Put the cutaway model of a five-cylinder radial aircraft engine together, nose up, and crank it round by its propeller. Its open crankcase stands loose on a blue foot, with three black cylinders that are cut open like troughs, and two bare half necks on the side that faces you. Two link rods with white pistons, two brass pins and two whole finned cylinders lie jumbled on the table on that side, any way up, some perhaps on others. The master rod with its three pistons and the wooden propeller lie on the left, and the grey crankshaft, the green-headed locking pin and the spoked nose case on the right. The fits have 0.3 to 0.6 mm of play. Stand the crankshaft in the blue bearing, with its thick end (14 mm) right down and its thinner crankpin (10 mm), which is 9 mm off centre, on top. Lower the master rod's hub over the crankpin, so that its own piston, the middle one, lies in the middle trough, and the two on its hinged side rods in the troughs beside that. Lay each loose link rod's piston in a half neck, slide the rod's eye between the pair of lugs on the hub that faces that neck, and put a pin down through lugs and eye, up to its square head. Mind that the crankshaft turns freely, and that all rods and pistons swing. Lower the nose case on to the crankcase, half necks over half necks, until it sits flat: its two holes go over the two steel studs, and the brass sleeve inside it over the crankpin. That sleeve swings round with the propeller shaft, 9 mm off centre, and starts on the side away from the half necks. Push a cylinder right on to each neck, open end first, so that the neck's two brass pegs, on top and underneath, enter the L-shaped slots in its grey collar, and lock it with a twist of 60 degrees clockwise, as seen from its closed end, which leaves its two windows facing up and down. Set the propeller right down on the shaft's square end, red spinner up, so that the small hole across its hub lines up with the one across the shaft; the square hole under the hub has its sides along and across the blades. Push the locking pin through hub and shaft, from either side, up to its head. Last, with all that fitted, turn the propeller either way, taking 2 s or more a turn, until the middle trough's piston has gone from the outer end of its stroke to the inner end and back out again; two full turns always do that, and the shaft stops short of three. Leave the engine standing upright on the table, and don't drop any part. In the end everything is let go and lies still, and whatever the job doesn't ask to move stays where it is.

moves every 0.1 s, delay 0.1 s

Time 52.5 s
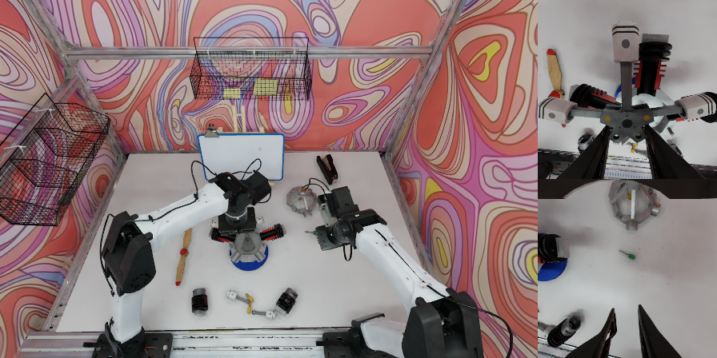C550 R544690347490593536596500527027 L479689351494599516599504509041

L513481492507507495490
L512483492507506496490
L509482493506505496490
L509482494506504496490
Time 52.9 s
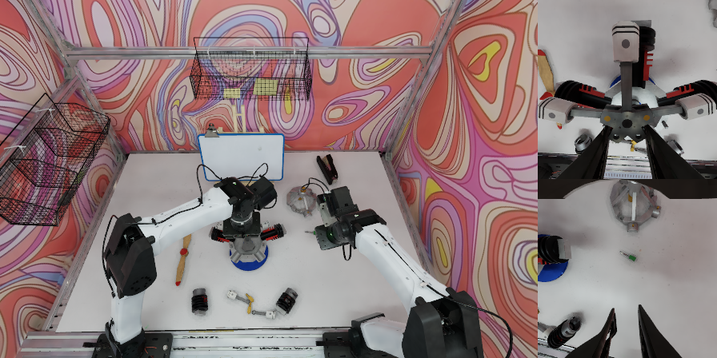C550 R544691347490593535596500527027 L482690349495598517600504504041

L507484496506504496490
L504485497506503496490
L503486498506502496490
L502485499506501496490
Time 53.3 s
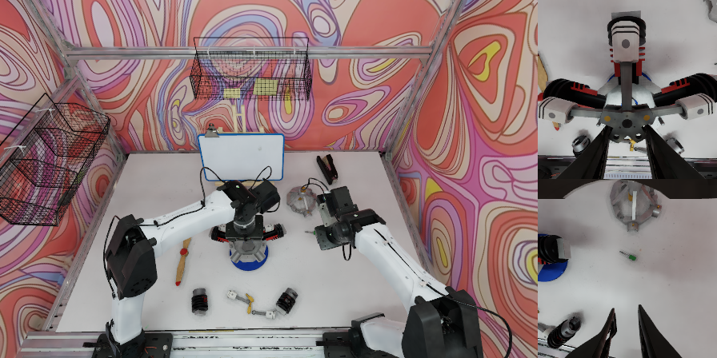C550 R544691347490593535596500527027 L482692348496599517600504503041

L503485500506501496490
L503485500506501496490
L502485500506501496490
L502484500506501496490
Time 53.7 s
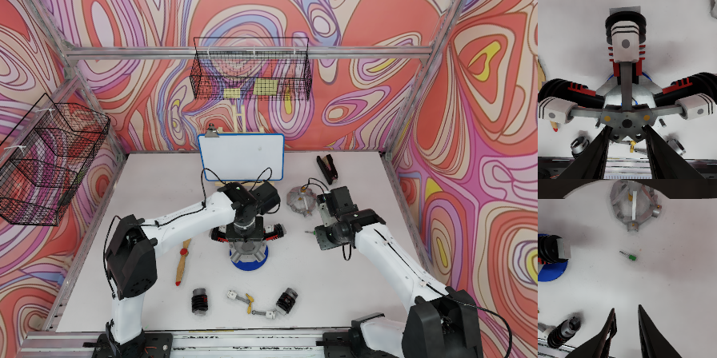C550 R544691347490593535596500527027 L483692348496598517600504502041

L502484500506501496490
L502484500505501496490
L502484500505501496490
L501485500505501497490
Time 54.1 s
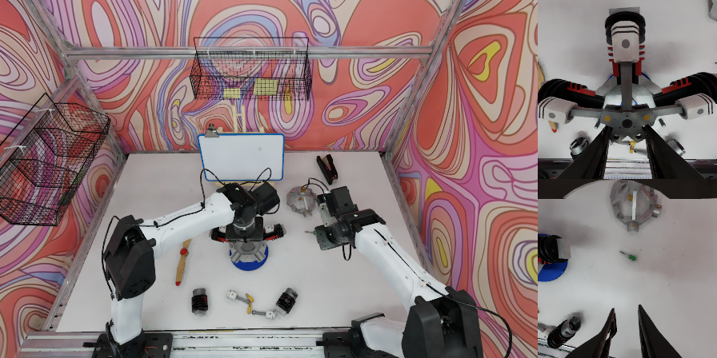C550 R544691347490593535596500527027 L483692348497598518600502502041

L501486501504501497490
L500490501503500499490
L499497502
L499501502
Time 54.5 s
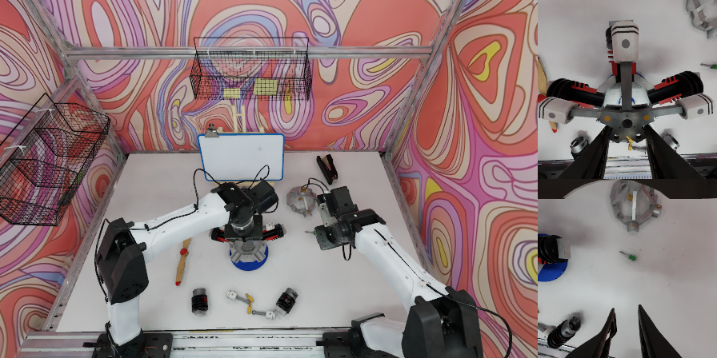C550 R544691347490593535596500527027 L483688348500598522600499501041

hold
hold
hold
hold
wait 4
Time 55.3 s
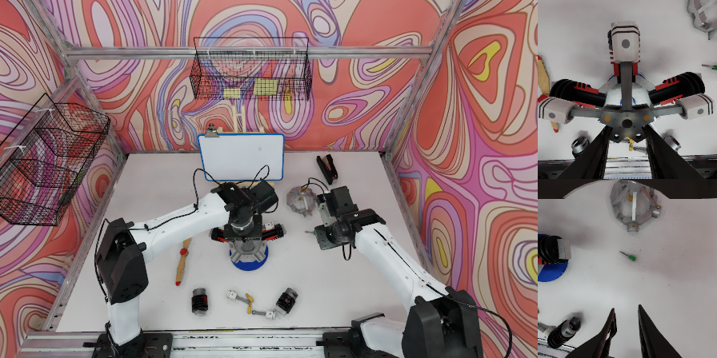C550 R544691347490593536596500527027 L483688348500598522600500502041

L501501501
L501502500
L500503500
L500502500
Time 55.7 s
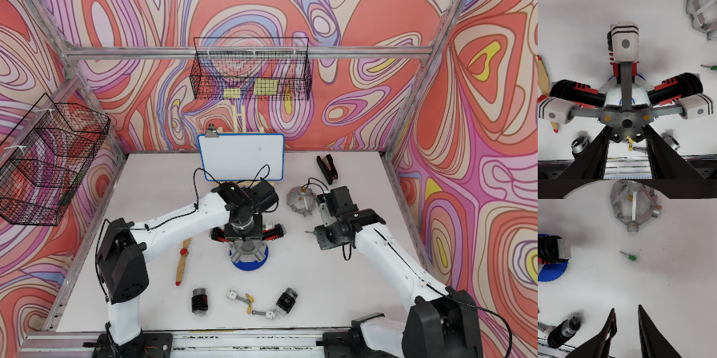C550 R544691347490593535596500527027 L483688348500598522600500502041

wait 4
L500501497499498500490
L500502495497497500490
L500503495497497500490
L500505496497498499490
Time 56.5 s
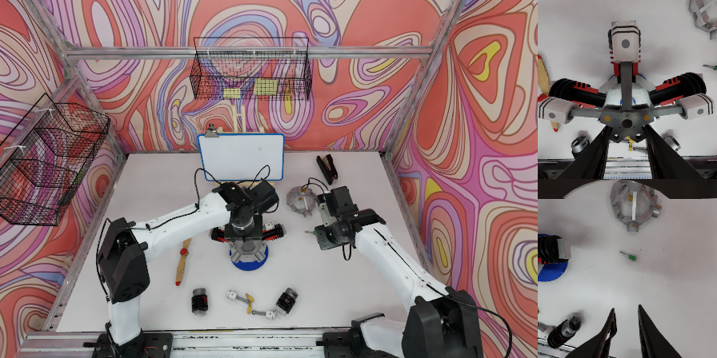C550 R544691347490593535596500527027 L483688348498598521600501503041

L501505497
L501506497
L501506497
L501506497
L500506496
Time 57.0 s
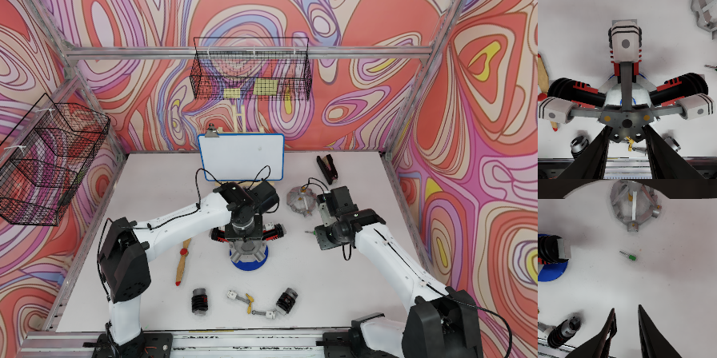C550 R544691347490593535596500527027 L483689348499598521600501503041

L500506496
L500506495
L500506495
L500505496
L500502498
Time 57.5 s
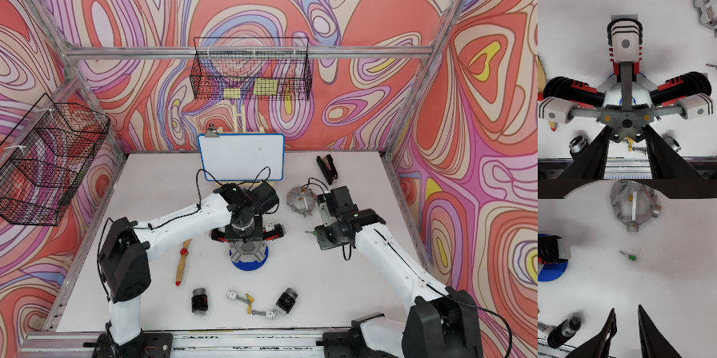C550 R544691347490593535596500527027 L483690347499598519600501504041

hold
hold
hold
hold
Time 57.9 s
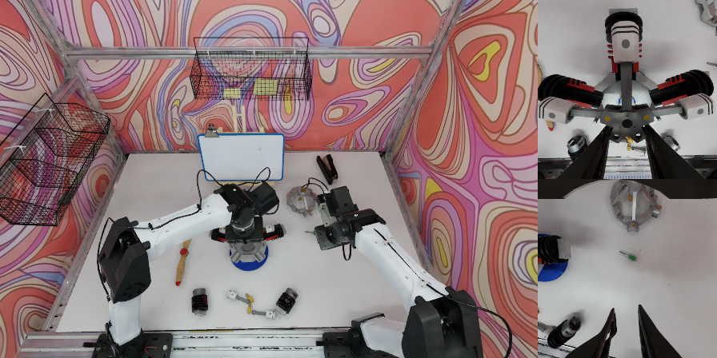C550 R544691347490593535596500527027 L483690347500598519600500504041

hold
L500500500
L500502499
L500503499
L500504500
L500502501
L501502502
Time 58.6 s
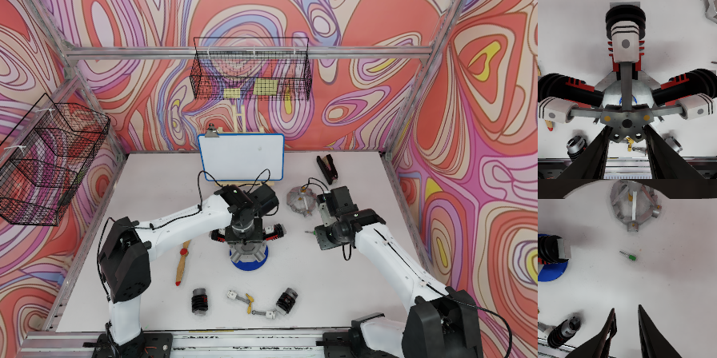C550 R544691347490593535596500527027 L483692346499598518600500504041

L501502501
L501502501
L500503500
L499504500
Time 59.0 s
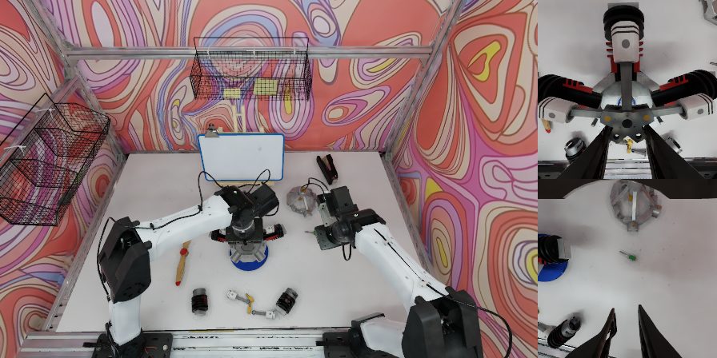C550 R544691347490593535596500527027 L483692347500598519600500504041

L499505500
L499506500
L499506499
L499506499
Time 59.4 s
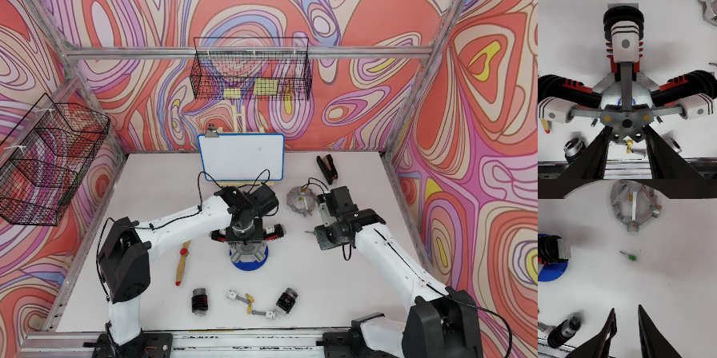C550 R544691347490593535596500527027 L483693347500598519600499504041

L499504499
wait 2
L500503500500499501490
L501505500
L501508500
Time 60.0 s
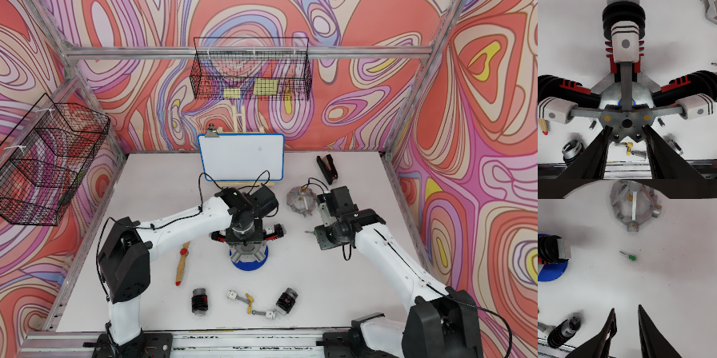C550 R544691347490593535596500527027 L483694347500598519600499505041

L500512500
L501514500
L501515500
L500511500
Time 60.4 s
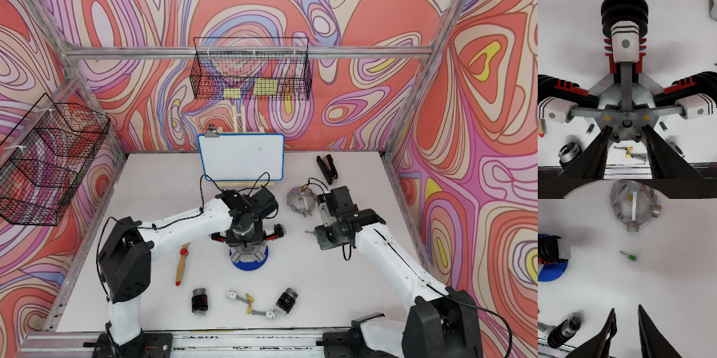C550 R544691347490593535596500527027 L483696347500598519600499505041

L500509500
L500509500
L500509500
L500509500
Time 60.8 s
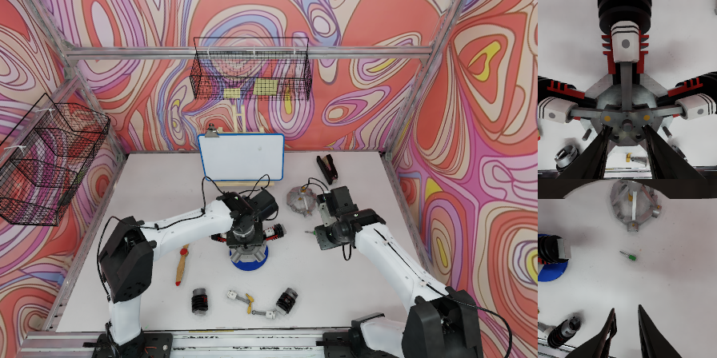C550 R544691347490593535596500527027 L483698347500598519600499505041

L501509500
L501509500
L500508500
L500506500
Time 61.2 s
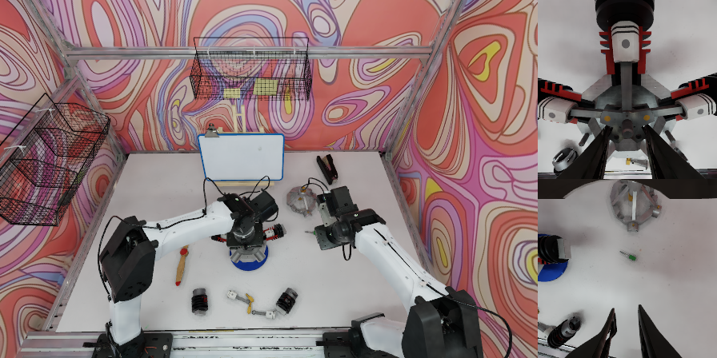C550 R544691347490593535596500527027 L483700347500598519600499505041

L500505500
L500504500
L500504500
L500503500
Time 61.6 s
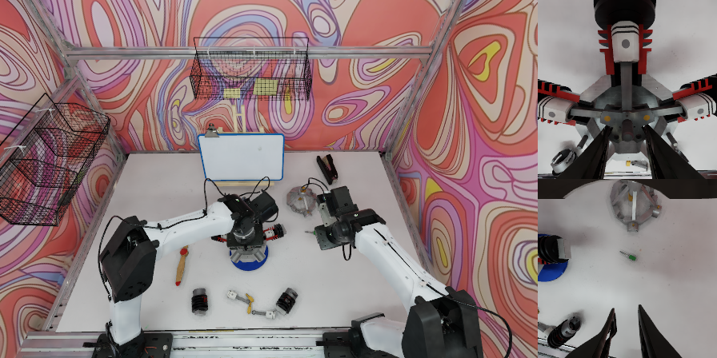C550 R544691347490593535596500527027 L483700347500598519600499505041

L500502500
hold
hold
R500500500500500500495 L500501500500500500514
R500500500500500500495 L500501500500500500507
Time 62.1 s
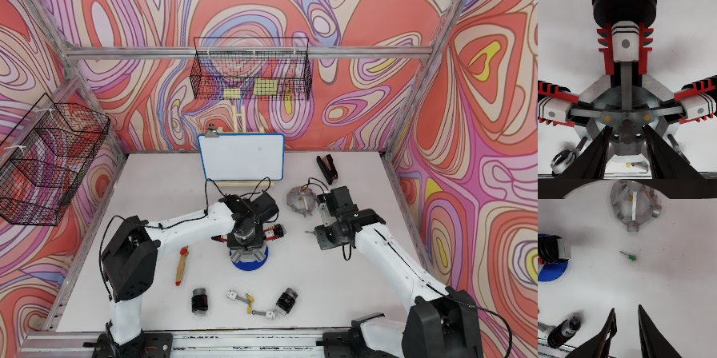C550 R544691347490593535596500527025 L483701347499598519600500505041

L500500500500500500506
L500501499
R489503490498493498500 L499494498
R479505480496486495500 L499487498
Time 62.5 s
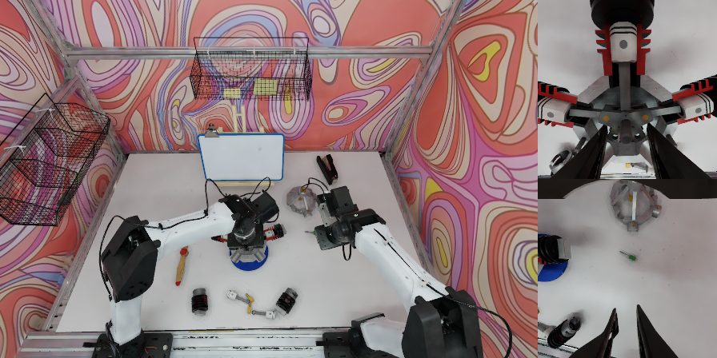C550 R543691347490593535596500528023 L484701347500598520600499505048

R480506480495487495500 L499486498
R481507476494486494500 L496474499501498499500
R481507473494485492500 L493463499
R486506478495487493500 L494465499
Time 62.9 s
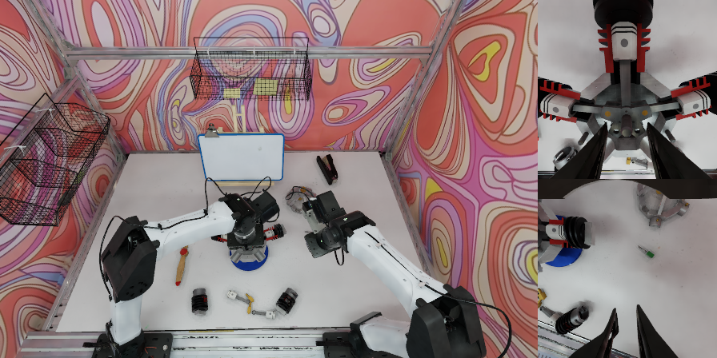C550 R534692340488595529590498544023 L483698346498598518600501505048

R487505479495488493500 L481464501503495496500
R490504482495489492500 L468467501504492495500
R486504479495487492500 L457469500504490494500
R484505477495486492500 L452475502504488493500
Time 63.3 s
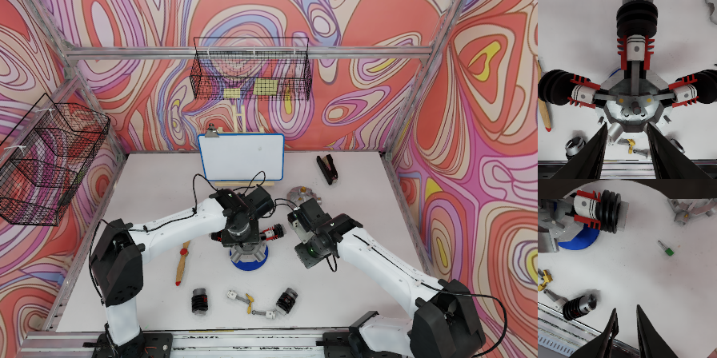C550 R526693333489597522581495559023 L474690346500598521599497512048

R485505477494486492500 L453482502505488493500
R485505477494486492500 L456487501505489493500
R485504478495487492500 L458492502505489492500
R486504478495487492500 L460495504506489491500
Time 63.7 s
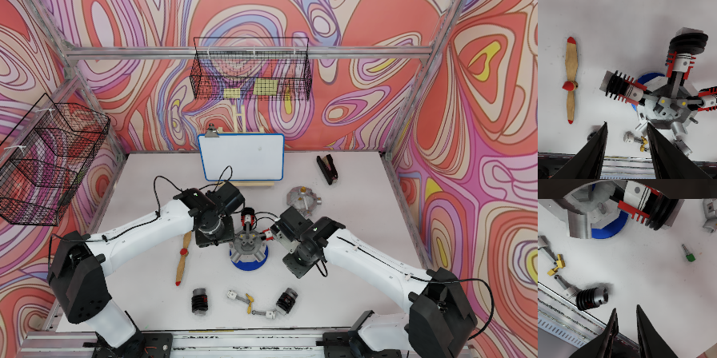C550 R519694326492599515570494572023 L458688345500597524597493525048

R487505478495487491500 L460498504506490490500
R494504485496491493500 L476497504505494492500
R494505484496491493500 L477497505505495491500
R493505482496490493500 L475498506506495491500
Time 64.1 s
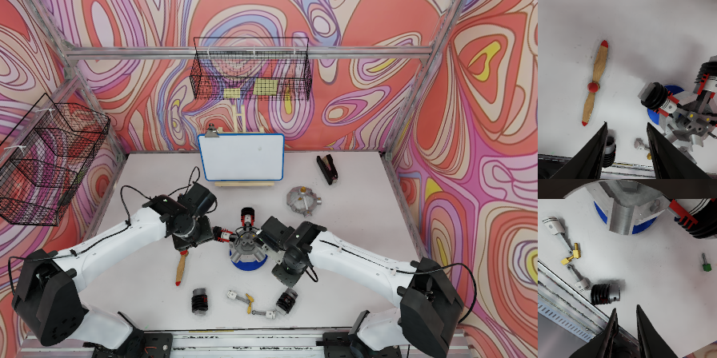C550 R514695321496599511560494579023 L446690346502596528593488535048

R487505478495486492500 L465501503505493491500
R492505484496490493500 L474496503505495492500
R493507484496490493500 L477495504506497492500
R492509482495489493500 L474496505507497492500
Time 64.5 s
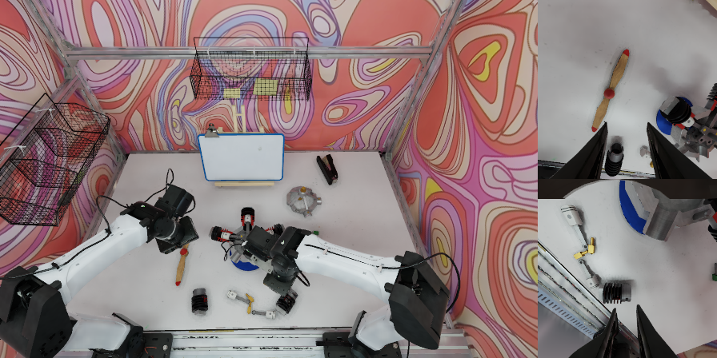C550 R510696316499600508552494585023 L436691346504595530588483543048

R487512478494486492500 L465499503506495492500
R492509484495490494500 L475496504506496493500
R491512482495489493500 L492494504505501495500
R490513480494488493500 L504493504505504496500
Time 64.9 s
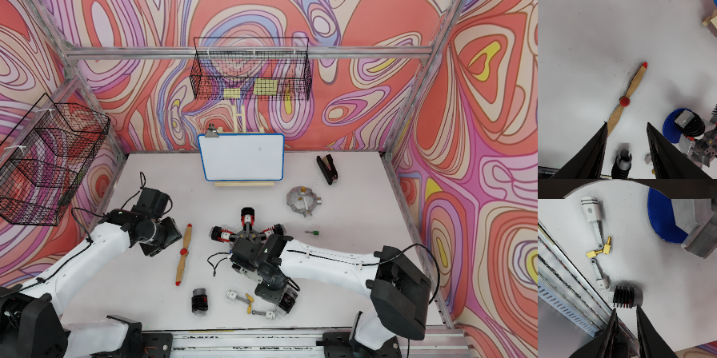C550 R504700311504600504539494592023 L426693346505594533583478551047

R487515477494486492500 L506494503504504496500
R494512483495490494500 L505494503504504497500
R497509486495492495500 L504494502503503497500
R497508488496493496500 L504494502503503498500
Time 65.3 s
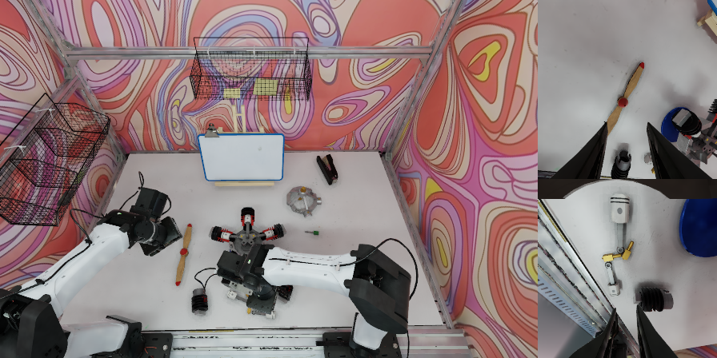C550 R500703306508600502530496595023 L427692347507594535584476548047

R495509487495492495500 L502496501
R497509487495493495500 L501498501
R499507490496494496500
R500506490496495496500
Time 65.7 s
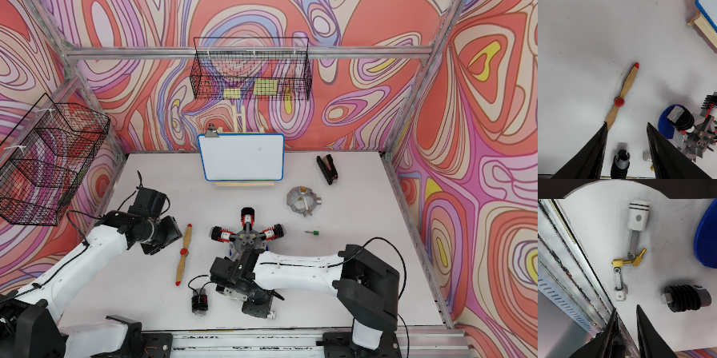C550 R497706303511599500523497597023 L427691347509593536585474546047

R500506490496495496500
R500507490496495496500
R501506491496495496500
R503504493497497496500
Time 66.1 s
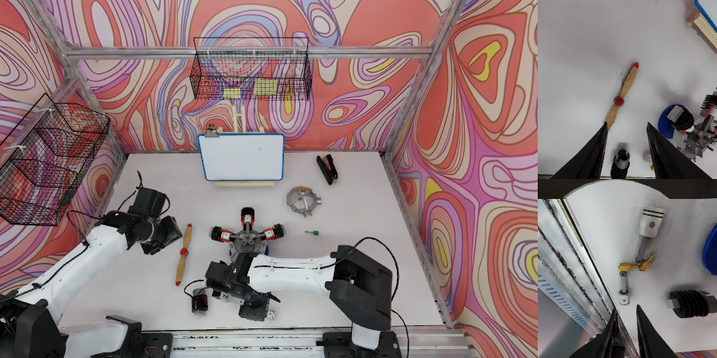C550 R495707302512599499519498598023 L427691347509593536585474546047

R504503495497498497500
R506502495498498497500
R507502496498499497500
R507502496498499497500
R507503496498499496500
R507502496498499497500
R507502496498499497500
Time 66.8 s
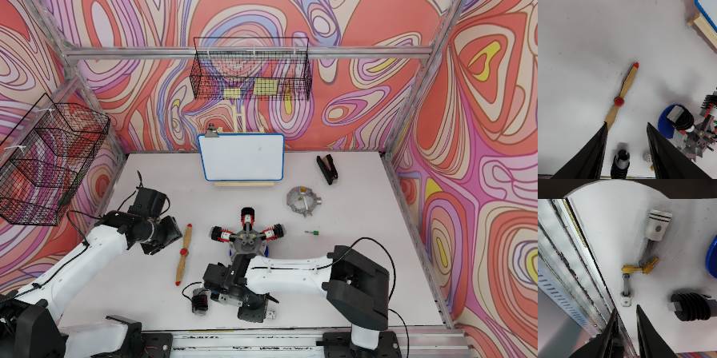C550 R495707301513599499517499598023 L427691347509593536585474546047

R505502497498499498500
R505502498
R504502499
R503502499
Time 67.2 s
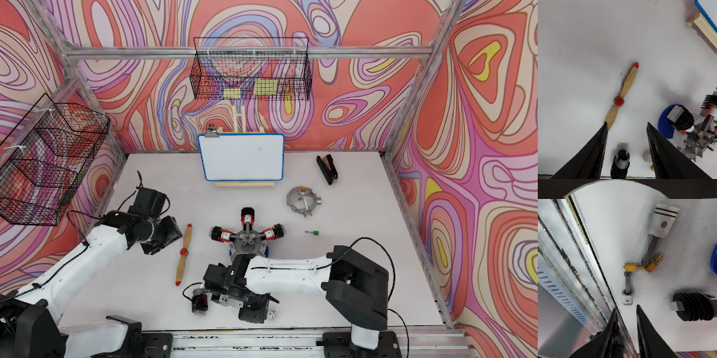C550 R495707300513599498516500599023 L427691347509593536585474546047

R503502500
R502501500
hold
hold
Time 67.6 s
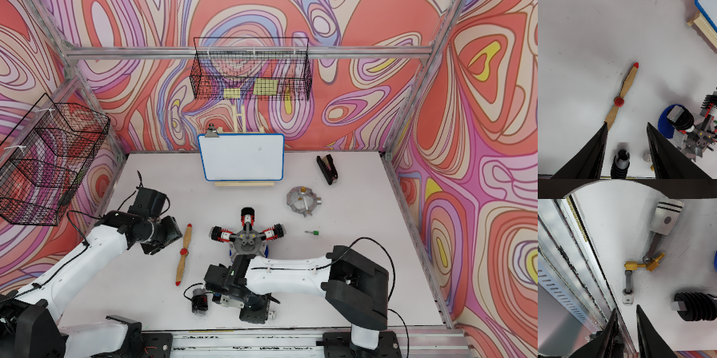C550 R496707300514599497516500599023 L427691347509593536585474546047

hold
R498508501
R496514502
R495517502501500501500
R493516503
R492513503502500503500
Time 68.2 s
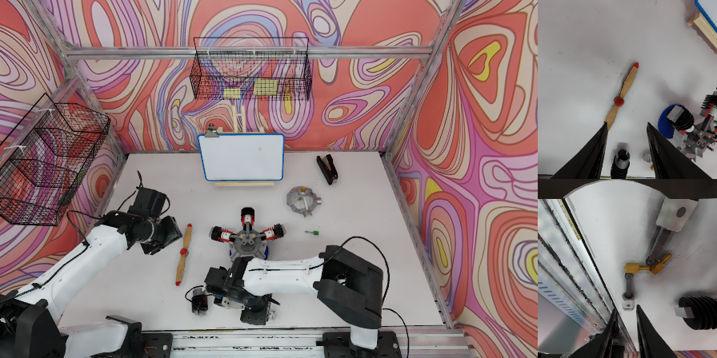C550 R497712300517598496516501599023 L427691347509593536585474546047

R491511503502500504500
R492510503502500503500
R493509503502500503500
R493508503502500503500
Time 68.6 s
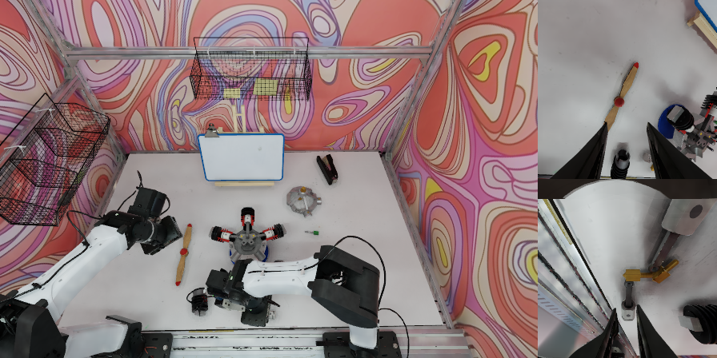C550 R497715300517599496516501599023 L427691347509593536585474546047

R493508503502500503500
R493507503502500503500
R493505503502500503500
R494503503502500503500
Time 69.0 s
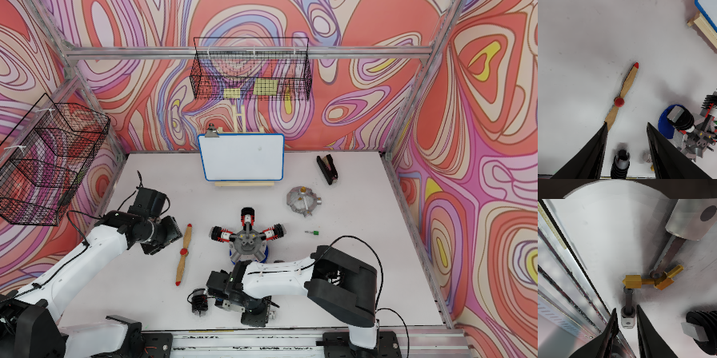C550 R497717300516599497516501599023 L427691347509593536585474546047

R494502503502500503500
R494501502
R494501502
R494500502
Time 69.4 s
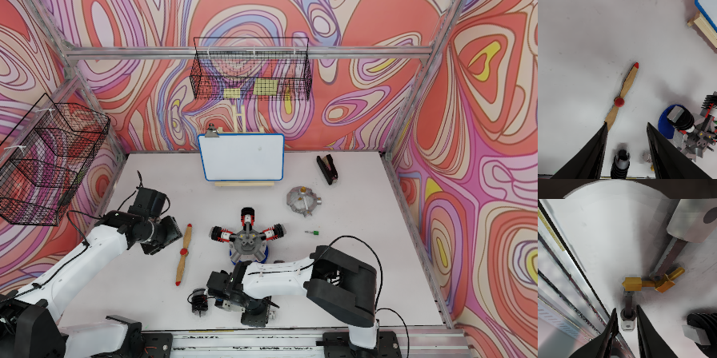C550 R496718300515599497516501599023 L427691347509593536585474546047

R495500502
R497500501
hold
hold
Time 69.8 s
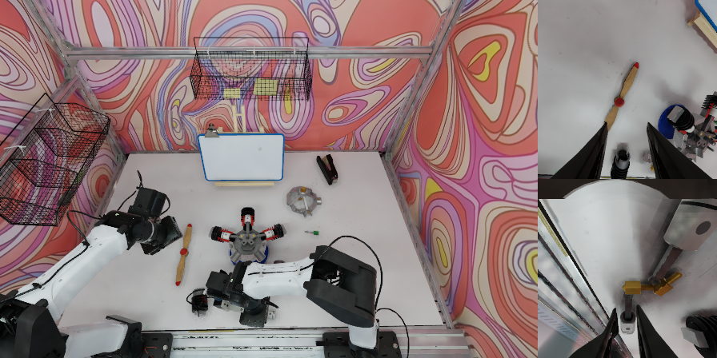C550 R495718300514599497516500599023 L427691347509593536585474546047

hold
hold
hold
R501499501500501499477
R501499501500501499477
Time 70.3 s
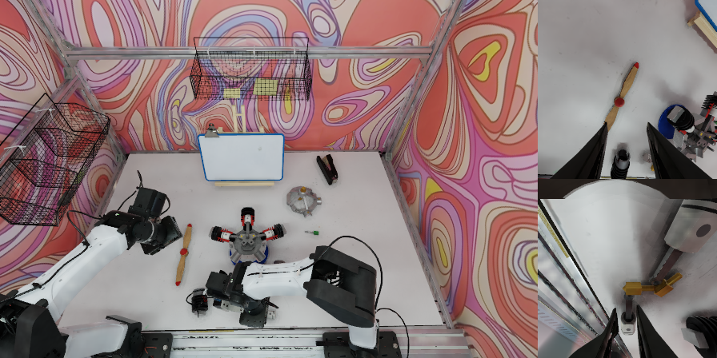C550 R495718300514599497516500599007 L427691347509593536585474546047

R500499501500500500492
R500499501500500500494
R500499501500500500494
R500499501500500499494
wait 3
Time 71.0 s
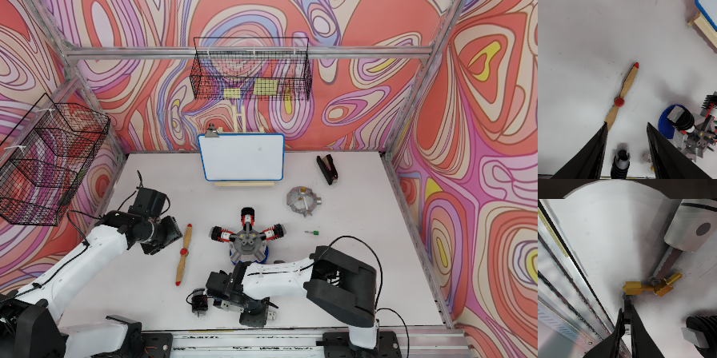C550 R495718300514599497516500599007 L427691347509593536585474546047

hold
hold
hold
hold
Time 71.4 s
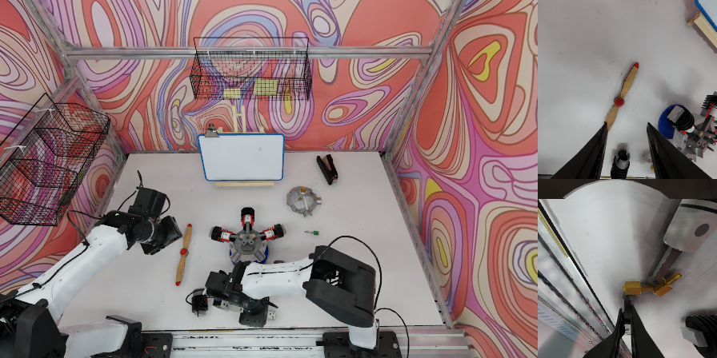C550 R495718300514599498516500599007 L427691347509593536585474546047

hold
R500493499
R500487499
R498477506500503501493
R497468513501507502493
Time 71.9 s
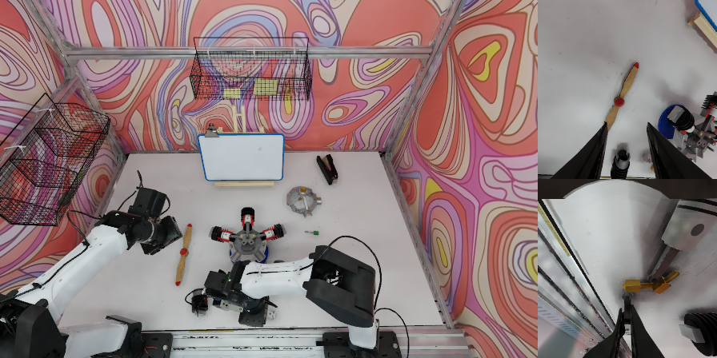C550 R495716300516599497516500599007 L427691347509593536585474546047

R493456526501515503493
R491448536502521504493
R493449542502525504493
R498457542501526503493
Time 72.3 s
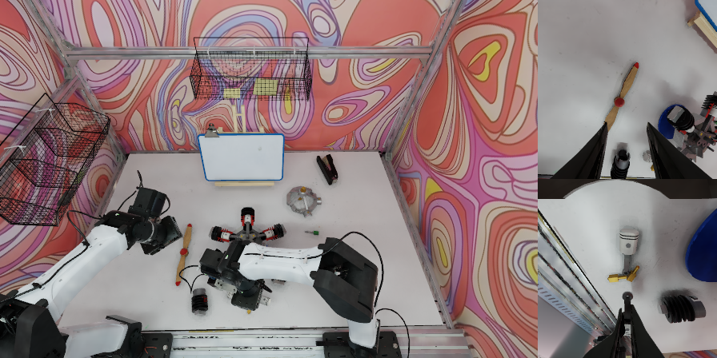C550 R489700314508600498537499593007 L427691347509593536585474546047

R505470537499525501493
R508479535498524500493
R507487524498519499493
R507492522498517500493
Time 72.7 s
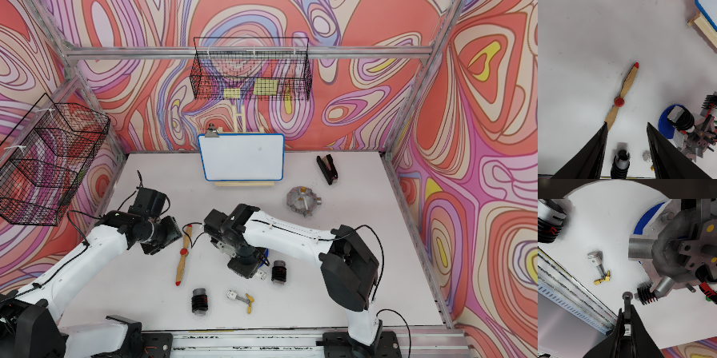C550 R490693327506600498556498583007 L427691347509593536585474546047

R506496520498516501493
R505498520499515501493
R503499517499513502493
R501501513499510502493
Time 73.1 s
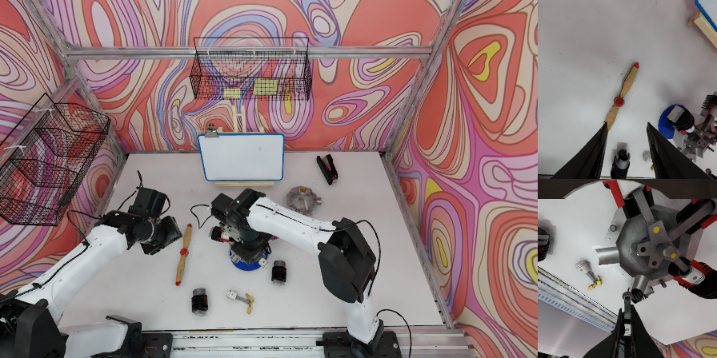C550 R492692334506600497568498574007 L427691347509593536585474546047

R500501510499508502493
R499502509499508502493
R498501506499506502493
R497502505499505503493
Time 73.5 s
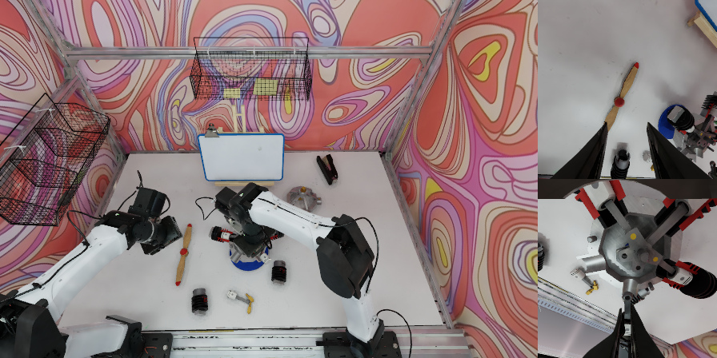C550 R493692337506600497573498568007 L427691347509593536585474546047

R497503504500504503493
R497505503500503503493
R496507502500502503493
R496509502500502503493
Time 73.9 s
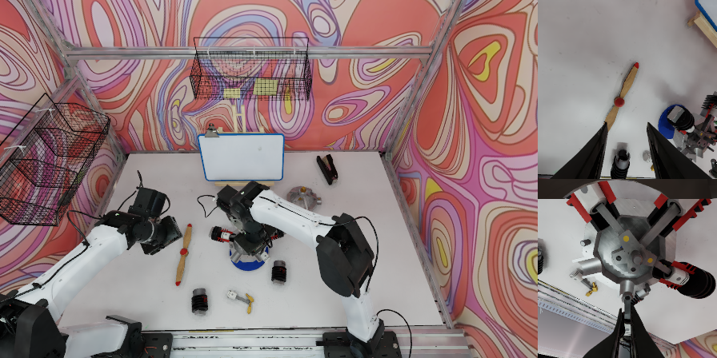C550 R493692338505600497574498567007 L427691347509593536585474546047

R497511501
R497509500
R497507500
R497506500
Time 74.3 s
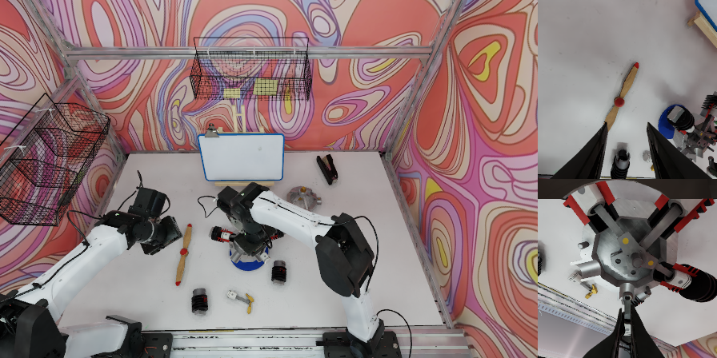C550 R493693338505600497574498567007 L427691347509593536585474546047

R497506500
R498506500
R498505499
R498504500
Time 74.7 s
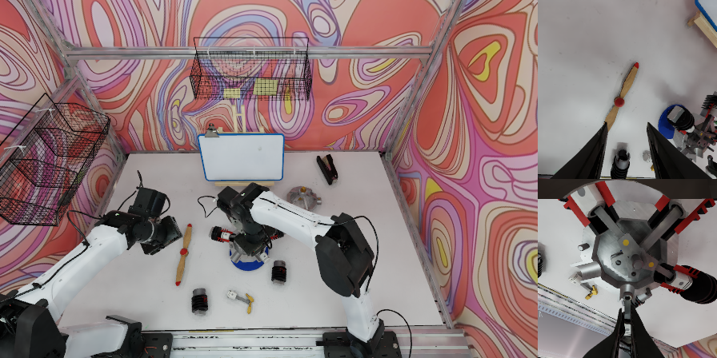C550 R493694338505600497575499567007 L427691347509593536585474546047

R498502500
R498500500
hold
hold
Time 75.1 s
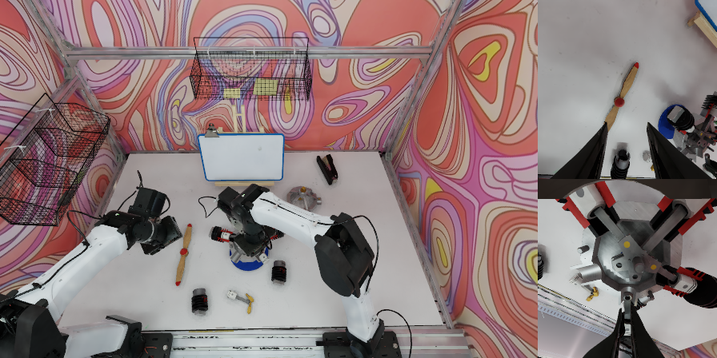C550 R492695338503600496575500566007 L427691347509593536585474546047

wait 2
R500502500
R499505499500500499493
R499508500500501498493
R499509500
R500510501
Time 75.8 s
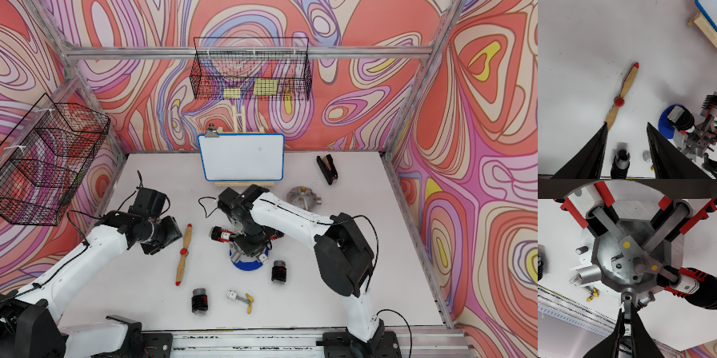C550 R492696338503600496576500565007 L427691347509593536585474546047

R500509501
R500507501
R499507501
R500506501
